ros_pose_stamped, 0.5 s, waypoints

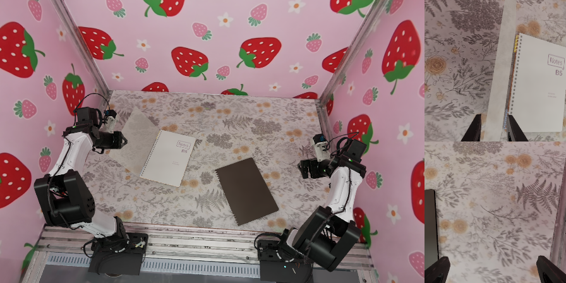R 289 -402 153, 54 15 -83, 25 -97 -1, 95. L 357 350 146, 46 -24 -85, -8 -97 22, 27. Camera -145 -46 972, 53 3 -85, 5 -100 0
right_pose: {position: {x: 0.2893, y: -0.4024, z: 0.1533}, orientation: {x: -0.949, y: -0.117, z: -0.291, w: 0.043}}
right_gripper: {position: 0.0953}
left_pose: {position: {x: 0.3569, y: 0.3498, z: 0.1457}, orientation: {x: 0.963, y: -0.012, z: 0.242, w: 0.120}}
left_gripper: {position: 0.0272}

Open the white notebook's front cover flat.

right_pose: {position: {x: 0.2892, y: -0.4023, z: 0.1531}, orientation: {x: -0.949, y: -0.117, z: -0.290, w: 0.043}}
right_gripper: {position: 0.0956}
left_pose: {position: {x: 0.3753, y: 0.3834, z: 0.0917}, orientation: {x: 0.945, y: -0.047, z: 0.259, w: 0.193}}
left_gripper: {position: 0.0713}
